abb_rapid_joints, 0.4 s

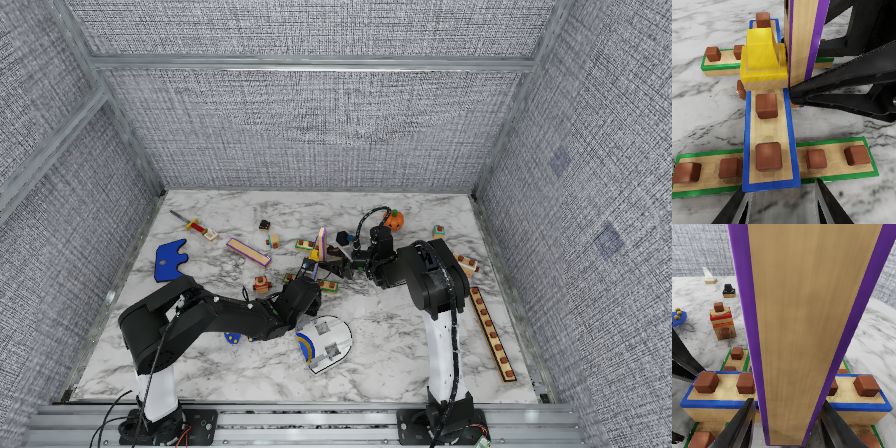R joints 16 127 61 44 -61 -22, 419 -32 57, 20 96 -20, 98 -20 3, 45. L joints -51 109 48 19 -27 -21, 338 7 28, 77 -23 -60, -30 -95 -2, 45. Camera -128 -60 869, 64 -1 -77, 0 -100 1
T_ROB_R: MoveAbsJ [15.9,127.2,60.7,43.9,-60.5,-22.0], vmax, fine, tool0;
T_ROB_R: g_MoveTo 44.8;
T_ROB_L: MoveAbsJ [-50.6,108.7,47.7,19.2,-26.7,-20.7], vmax, fine, tool0;
T_ROB_L: g_MoveTo 44.6;

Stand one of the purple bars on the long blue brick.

T_ROB_R: MoveAbsJ [10.9,113.5,56.5,29.4,-63.4,-25.2], vmax, fine, tool0;
T_ROB_R: g_MoveTo 53.7;
T_ROB_L: MoveAbsJ [-51.2,93.5,47.5,3.6,-27.8,-19.6], vmax, fine, tool0;
T_ROB_L: g_MoveTo 53.5;
